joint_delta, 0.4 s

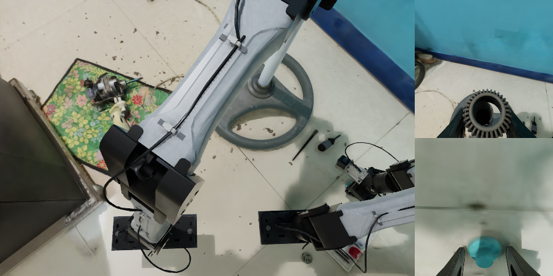R joints -69 136 49 -4 0 -108, 102 -449 13, 0 0 -100, 64 -77 0, 48. L joints -37 111 120 -39 1 0, 442 -154 532, 68 -53 -50, -61 -79 0, 45. Camera 60 64 859, 26 -3 -96, -4 -100 2

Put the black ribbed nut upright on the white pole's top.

R500500500500500500501 L502509507500497503485
